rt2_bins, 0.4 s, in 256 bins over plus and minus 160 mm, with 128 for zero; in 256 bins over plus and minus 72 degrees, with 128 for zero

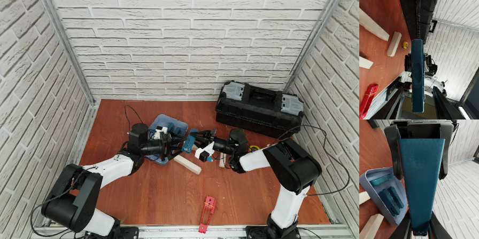R 347 -7 185, 35 94 0, 28 -11 95, 25. L 296 38 208, 23 -96 -18, 27 -11 96, 56. Camera -137 61 877, 64 -2 -77, -1 -100 1

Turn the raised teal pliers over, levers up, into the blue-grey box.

0 128 128 128 128 128 128 255 126 110 121 129 129 125 99
